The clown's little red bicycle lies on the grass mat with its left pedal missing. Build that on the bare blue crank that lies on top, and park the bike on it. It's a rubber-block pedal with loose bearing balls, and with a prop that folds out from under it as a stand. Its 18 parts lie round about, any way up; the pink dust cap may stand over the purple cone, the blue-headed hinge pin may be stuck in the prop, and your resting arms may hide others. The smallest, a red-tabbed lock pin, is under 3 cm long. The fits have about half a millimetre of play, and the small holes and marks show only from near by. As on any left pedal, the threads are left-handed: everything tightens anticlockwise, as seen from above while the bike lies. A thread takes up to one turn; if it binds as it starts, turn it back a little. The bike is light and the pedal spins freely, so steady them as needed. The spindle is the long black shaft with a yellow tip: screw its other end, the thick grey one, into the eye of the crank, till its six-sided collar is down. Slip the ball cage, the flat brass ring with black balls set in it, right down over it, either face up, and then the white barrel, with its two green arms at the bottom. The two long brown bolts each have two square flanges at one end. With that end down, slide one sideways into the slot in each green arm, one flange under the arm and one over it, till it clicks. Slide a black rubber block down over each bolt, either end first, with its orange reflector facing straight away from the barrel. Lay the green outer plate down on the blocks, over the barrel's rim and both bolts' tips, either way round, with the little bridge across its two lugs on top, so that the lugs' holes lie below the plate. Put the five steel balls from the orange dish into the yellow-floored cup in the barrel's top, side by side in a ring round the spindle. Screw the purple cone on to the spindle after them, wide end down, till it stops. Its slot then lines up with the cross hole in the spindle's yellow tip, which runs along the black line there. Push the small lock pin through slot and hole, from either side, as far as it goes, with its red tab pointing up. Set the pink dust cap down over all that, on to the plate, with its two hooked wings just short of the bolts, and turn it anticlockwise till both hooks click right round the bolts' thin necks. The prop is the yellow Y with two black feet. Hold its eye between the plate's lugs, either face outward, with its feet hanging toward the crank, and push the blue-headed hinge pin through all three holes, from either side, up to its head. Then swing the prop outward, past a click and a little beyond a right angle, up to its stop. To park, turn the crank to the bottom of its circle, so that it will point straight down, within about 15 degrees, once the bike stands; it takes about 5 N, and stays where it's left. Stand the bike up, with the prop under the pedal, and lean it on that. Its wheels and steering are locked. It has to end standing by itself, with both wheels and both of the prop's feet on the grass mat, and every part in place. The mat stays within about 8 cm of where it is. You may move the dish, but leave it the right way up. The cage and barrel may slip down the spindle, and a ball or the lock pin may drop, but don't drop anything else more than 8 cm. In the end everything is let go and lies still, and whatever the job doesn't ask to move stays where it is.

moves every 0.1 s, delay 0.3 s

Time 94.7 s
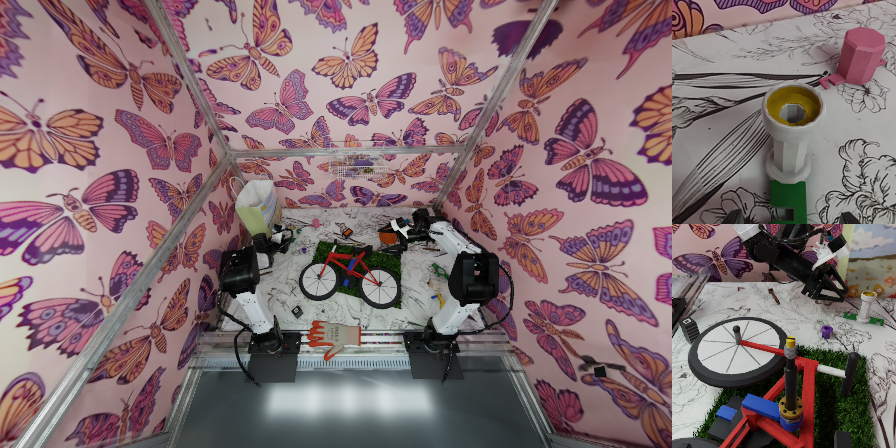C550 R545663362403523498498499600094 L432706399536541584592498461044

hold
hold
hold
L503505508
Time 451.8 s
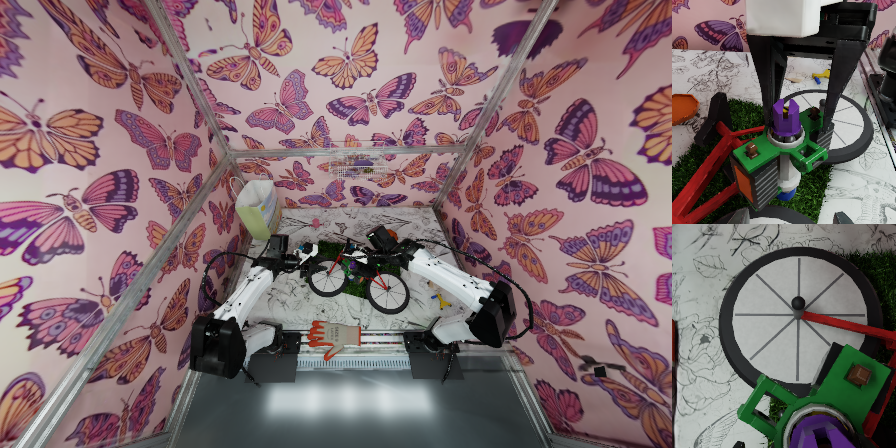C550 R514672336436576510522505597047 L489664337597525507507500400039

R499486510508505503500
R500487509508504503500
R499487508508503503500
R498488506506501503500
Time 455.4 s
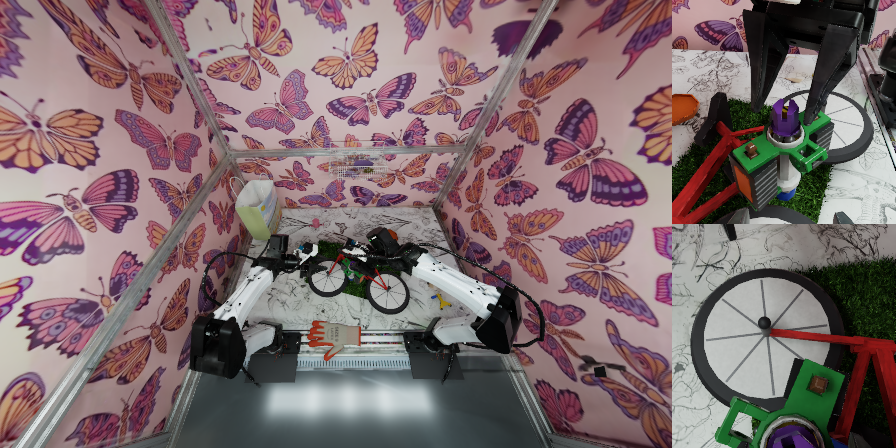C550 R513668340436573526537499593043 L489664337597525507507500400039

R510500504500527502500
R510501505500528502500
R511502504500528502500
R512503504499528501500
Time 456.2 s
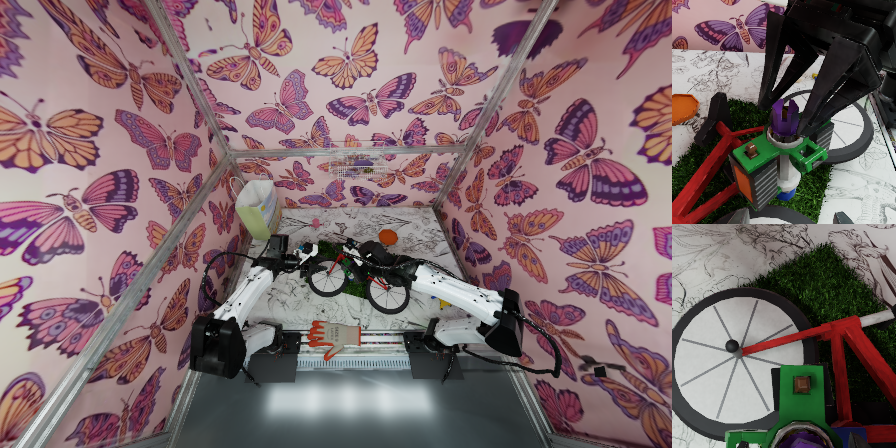C550 R513669339449571549569500573043 L489664337597525507507500400039

R513502506499529499500
R514503505499529499500
R513503503500528498500
R512503502500527498500
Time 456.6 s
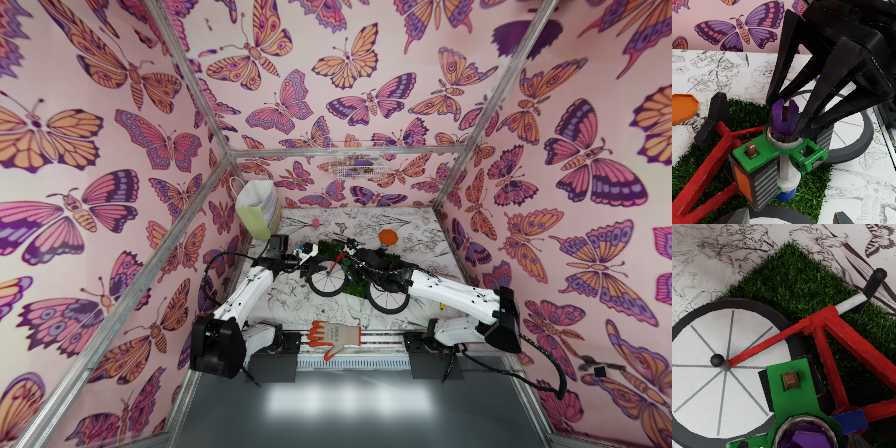C550 R513669339460570559583501555043 L489664337597525507507500400039

R512503502500527498500
R512502502501528497500
R512502503501528497500
R512502503501528496500
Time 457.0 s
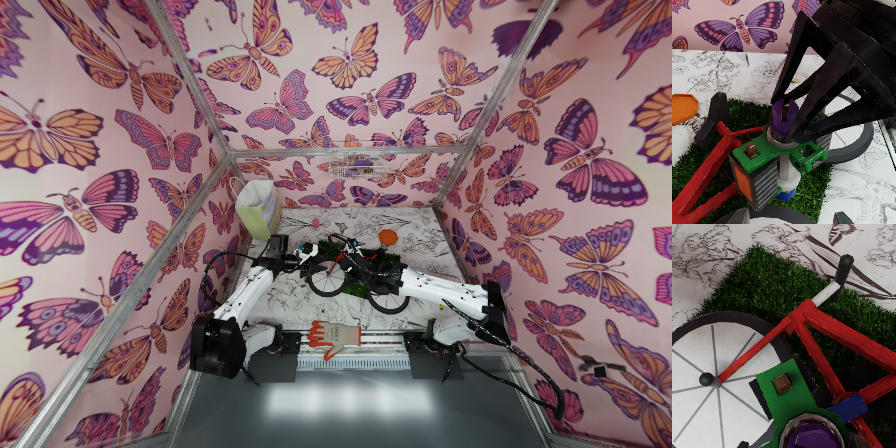C550 R513669339473570566594503535043 L489664337597525507507500400039

R513502502501521497500
R513502500501513497500
R513502499501508498500
R512501500502505497500
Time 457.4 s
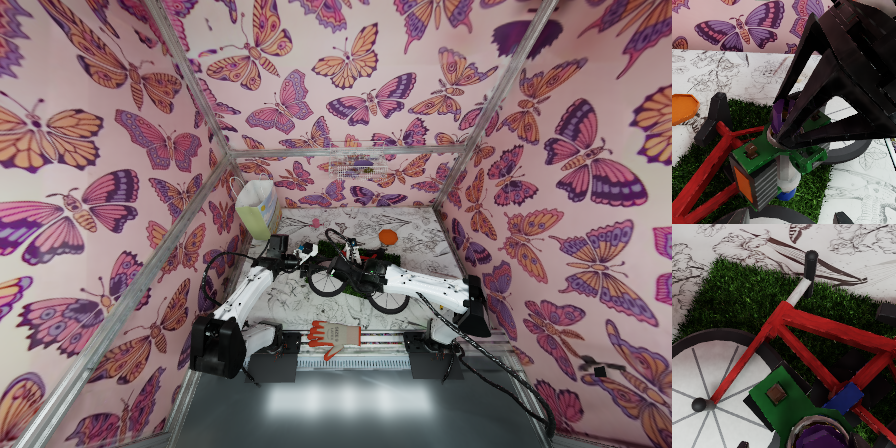C550 R512668340492571570600502510044 L489664337597525507507500400039

R511500502502504496500
R511500502502503495500
R509501501502502496500
R506501501501501497500
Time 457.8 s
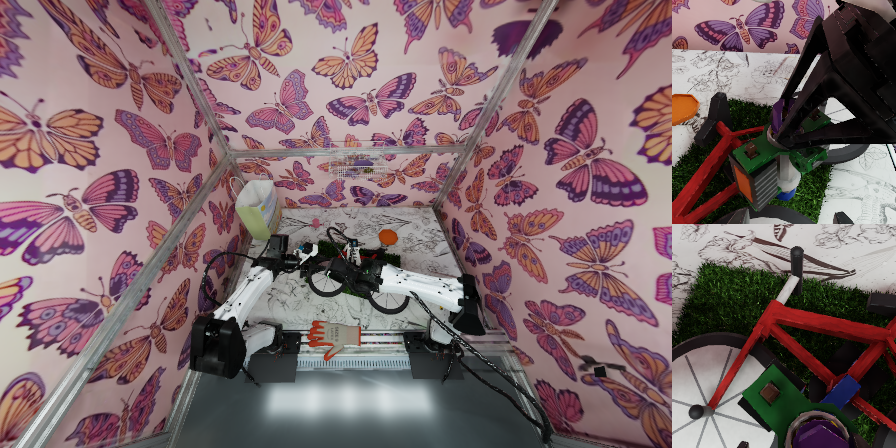C550 R512669339495571570600504503044 L489664337597525507507500400039

R504501501
R502501500
hold
hold
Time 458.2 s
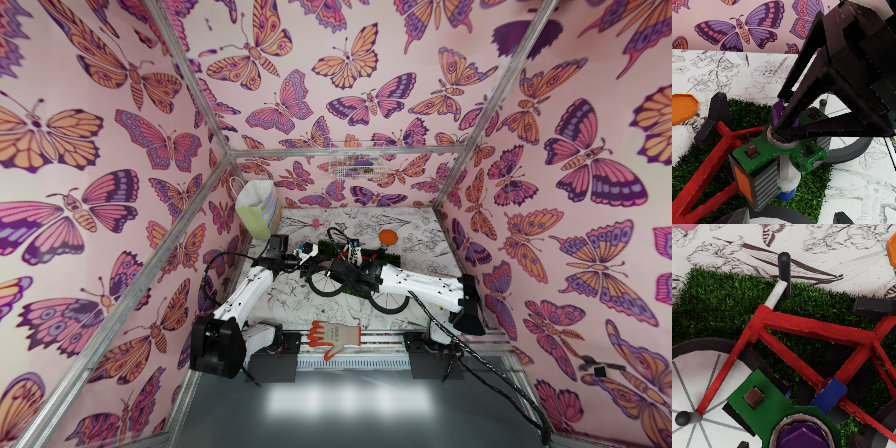C550 R514669339499570571600501501044 L489664337597525507507500400039

hold
hold
R500501500500500500460
R500501500500500500460
R500501500500500500477
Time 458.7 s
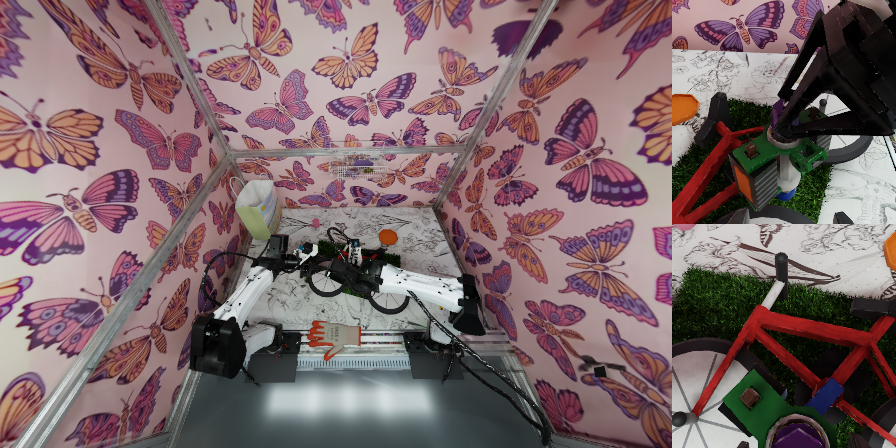C550 R515669339499570571600500501044 L489664337597525507507500400039

R500501500500500500481
R500501500500500500481
R500501500500500500481
hold
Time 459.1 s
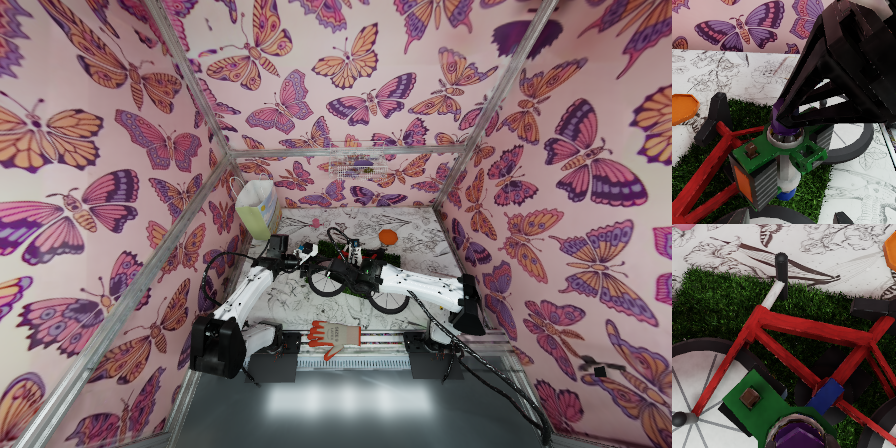C550 R515669340499570572600500500020 L489664337597525507507500400039

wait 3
R495500500500493500490
R490499501500488500490
R489499501500487500490
R489499499499484501490
R490499499498481502490
R490499499497478503490
R490499498497476503490
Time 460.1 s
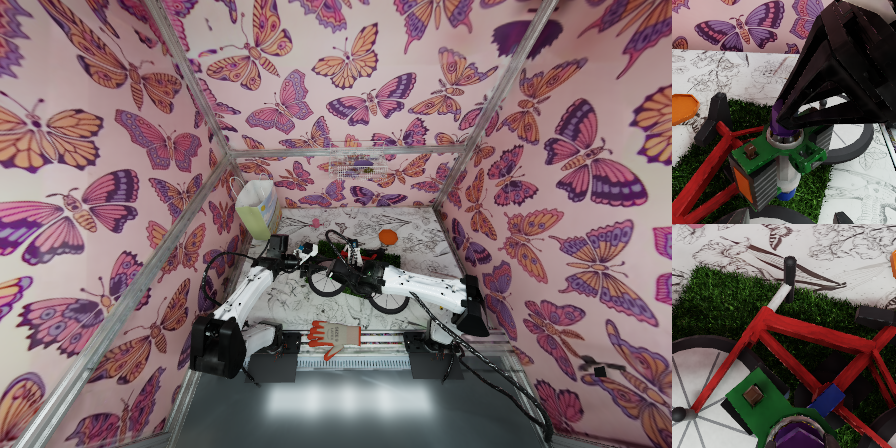C550 R514669340496568573600497508020 L489664337597525507507500400039

R489499497497475502490
R490500497498474501490
R490500496498473501490
R490500495498473501490
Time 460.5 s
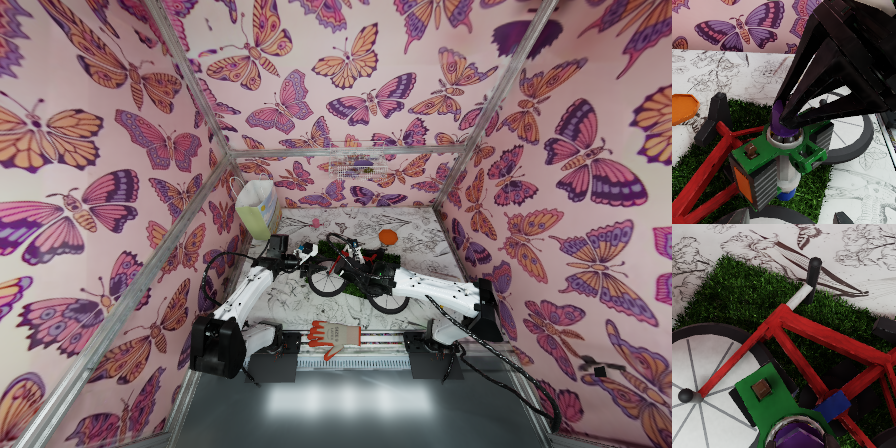C550 R514669339483569571597498525020 L489664337597525507507500400039

R492500496498473500490
R493501496498473500490
R495501496499473500490
R496501497499474501490
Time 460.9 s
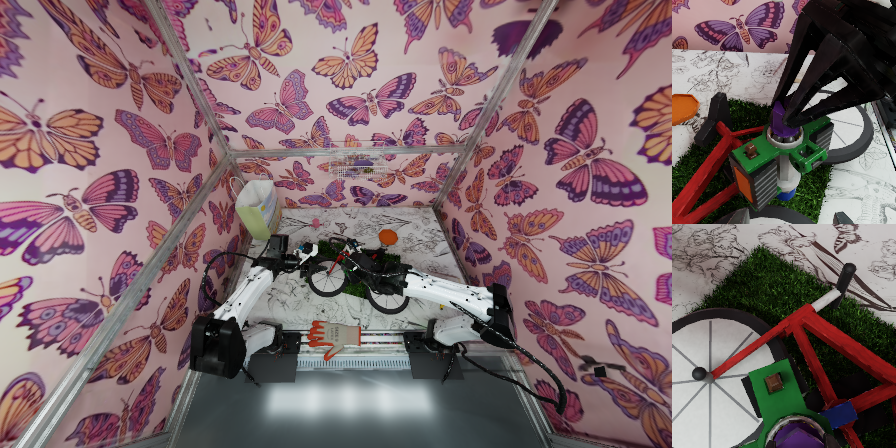C550 R514669339469569565589498545020 L489664337597525507507500400039

R497501497499474500490
R498501498499475500490
R498501498500481499490
R498501498500487500490
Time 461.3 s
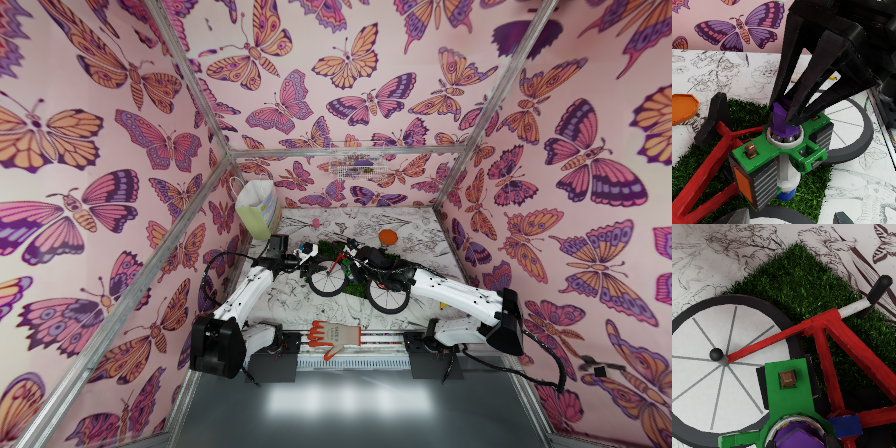C550 R514669339455570556577500563020 L489664337597525507507500400039

R499501498500493500490
R499501498500495500490
R499501498500497500490
R499501499
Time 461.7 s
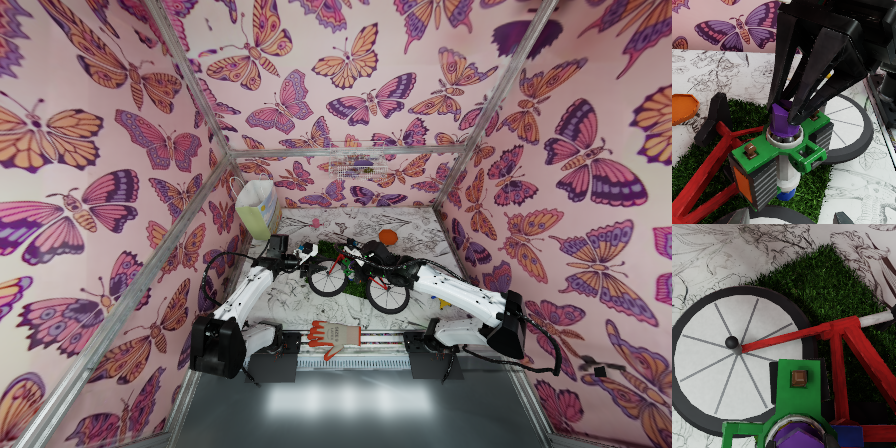C550 R514669339447570548567500575020 L489664337597525507507500400039

hold
hold
hold
hold
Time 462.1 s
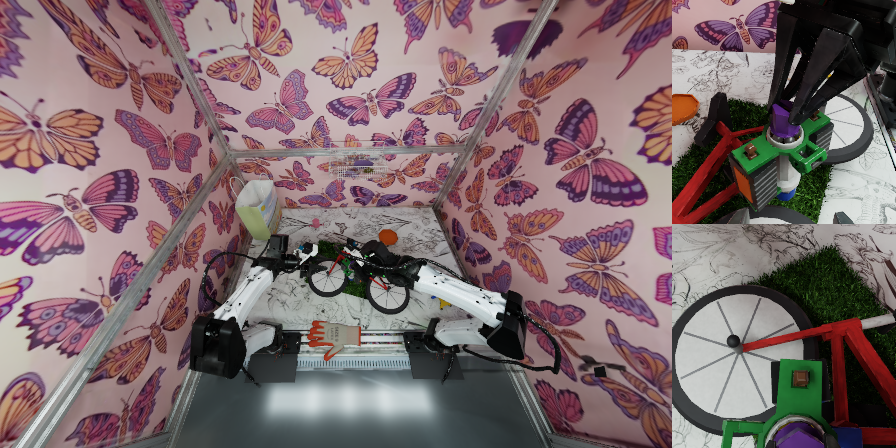C550 R514669339446570547565499576020 L489664337597525507507500400039

hold
L502507509497498508500
L505513518494496516500
L512512530495497521500
L517509535497500523500
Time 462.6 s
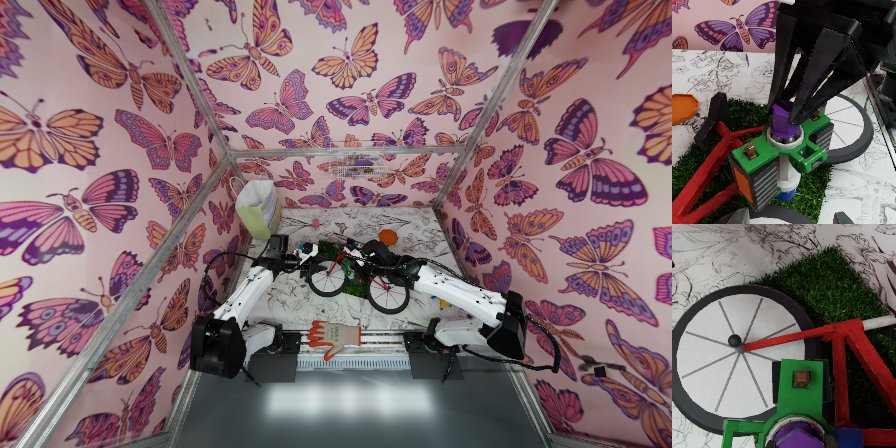C550 R514669339446570546564499577020 L489664337597525507507500400039

L514508529498501520500
L514511528498502521500
L515515526498503523500
L512513519498503519500
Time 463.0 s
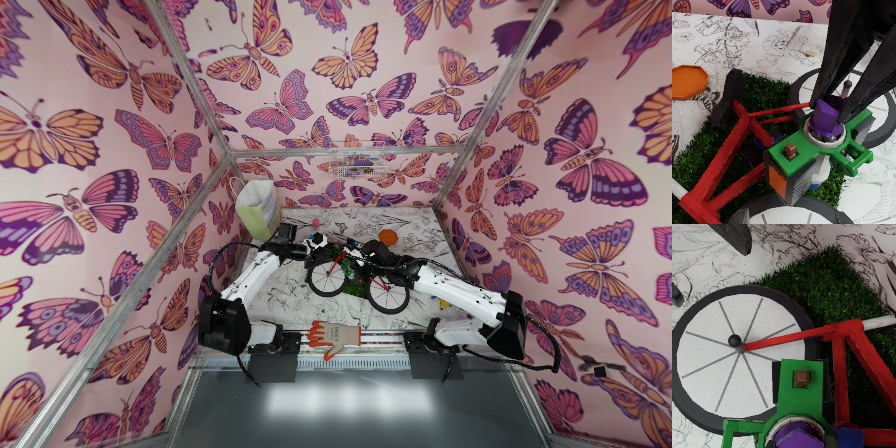C550 R514669339446570546564499577020 L494665347591541507509498400039

L512517517499504520500
L512520515499505522500
L517523520500508525500
L519528518501510526500
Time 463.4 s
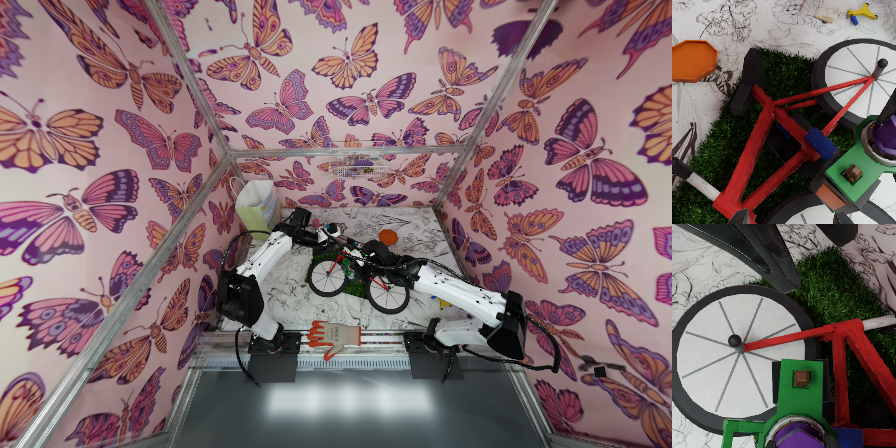C550 R514669339446570546564499577020 L500667356583556505506499400039

L518534513501511526500
L517538511501511526500
L509529505500508520500
L508532503500508519500
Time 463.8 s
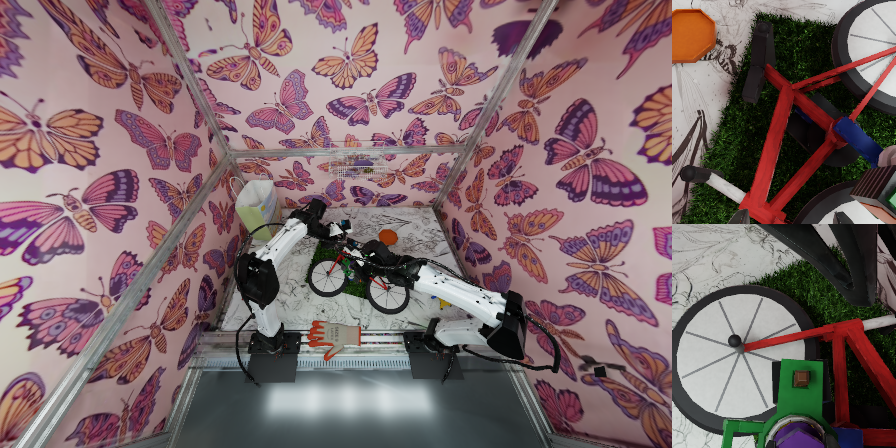C550 R514669339446570546564499577020 L506671364571571501499502400039

L506533501500508518500
L508534504501509517500
L506535502501508516500
L505531497500508514500
